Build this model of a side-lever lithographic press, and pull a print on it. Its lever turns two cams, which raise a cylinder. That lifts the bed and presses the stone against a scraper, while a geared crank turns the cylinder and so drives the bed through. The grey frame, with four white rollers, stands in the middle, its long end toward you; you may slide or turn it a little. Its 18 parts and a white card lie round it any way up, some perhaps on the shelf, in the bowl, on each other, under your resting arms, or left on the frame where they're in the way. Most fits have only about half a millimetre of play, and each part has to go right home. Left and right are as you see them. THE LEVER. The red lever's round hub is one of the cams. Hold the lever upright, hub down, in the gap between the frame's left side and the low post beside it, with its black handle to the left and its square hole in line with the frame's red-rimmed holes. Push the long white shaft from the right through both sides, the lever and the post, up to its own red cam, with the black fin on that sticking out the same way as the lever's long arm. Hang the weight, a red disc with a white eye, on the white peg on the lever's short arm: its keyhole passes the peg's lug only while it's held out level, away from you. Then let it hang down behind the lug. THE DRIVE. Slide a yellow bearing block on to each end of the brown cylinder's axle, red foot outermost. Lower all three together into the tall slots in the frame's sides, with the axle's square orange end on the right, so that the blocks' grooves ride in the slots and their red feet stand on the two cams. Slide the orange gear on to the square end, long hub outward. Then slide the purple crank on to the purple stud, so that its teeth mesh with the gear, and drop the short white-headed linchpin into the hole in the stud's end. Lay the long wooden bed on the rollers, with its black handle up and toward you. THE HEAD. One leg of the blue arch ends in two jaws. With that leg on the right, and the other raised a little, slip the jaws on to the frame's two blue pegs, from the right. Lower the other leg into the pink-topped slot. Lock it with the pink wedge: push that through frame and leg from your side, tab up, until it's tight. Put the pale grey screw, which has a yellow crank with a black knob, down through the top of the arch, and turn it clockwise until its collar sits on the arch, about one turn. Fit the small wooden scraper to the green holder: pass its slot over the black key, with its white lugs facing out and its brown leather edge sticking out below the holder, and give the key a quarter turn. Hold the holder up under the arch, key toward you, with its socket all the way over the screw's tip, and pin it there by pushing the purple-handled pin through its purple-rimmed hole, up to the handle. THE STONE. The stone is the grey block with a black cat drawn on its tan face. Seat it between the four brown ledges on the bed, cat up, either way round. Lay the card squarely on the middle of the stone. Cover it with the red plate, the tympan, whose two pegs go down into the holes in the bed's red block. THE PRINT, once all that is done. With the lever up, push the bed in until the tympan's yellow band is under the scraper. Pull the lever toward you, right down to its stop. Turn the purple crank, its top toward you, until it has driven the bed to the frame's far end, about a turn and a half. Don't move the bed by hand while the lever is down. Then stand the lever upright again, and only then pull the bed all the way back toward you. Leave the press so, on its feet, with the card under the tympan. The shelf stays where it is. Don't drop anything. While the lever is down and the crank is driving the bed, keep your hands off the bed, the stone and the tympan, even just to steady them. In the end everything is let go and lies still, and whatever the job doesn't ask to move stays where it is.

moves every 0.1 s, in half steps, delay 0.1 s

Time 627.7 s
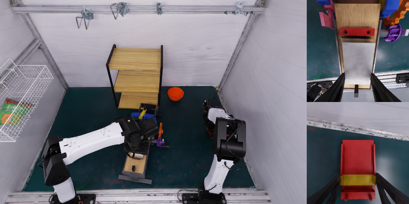C549 R591710380547587511519502402079 L476684339501599517599502485057

L499504504
hold
hold
hold
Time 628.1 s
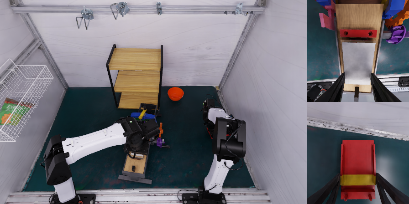C549 R591710380547587511519502402079 L476684340499598518599503485057

hold
L496504499
L495510497
L495508497
hold
L499500496
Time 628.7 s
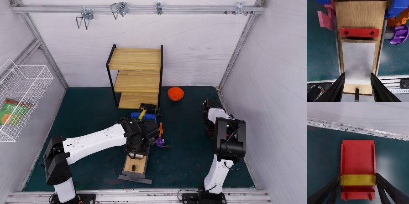C549 R591710380547587511519502402079 L476686340499598518599504485057

L499500494
L499500494
L499500496
L499500496
